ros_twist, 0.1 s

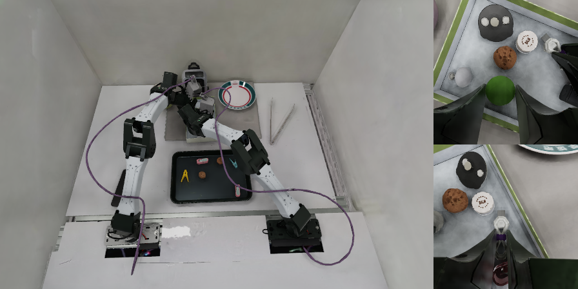R 517 12 34, 80 -35 -50, -39 -92 1, 12. L 573 88 51, 30 -70 -65, -91 -41 3, 34. Camera -160 4 969, 50 -2 -87, -3 -100 1

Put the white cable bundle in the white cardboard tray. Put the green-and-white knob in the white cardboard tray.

right_twist: {linear: {x: 0.000, y: 0.000, z: 0.000}, angular: {x: 0.00, y: 0.00, z: 0.00}}
right_gripper: {position: 0.000}
left_twist: {linear: {x: 0.000, y: 0.000, z: 0.000}, angular: {x: 0.00, y: 0.00, z: 0.00}}
left_gripper: {position: 0.017}
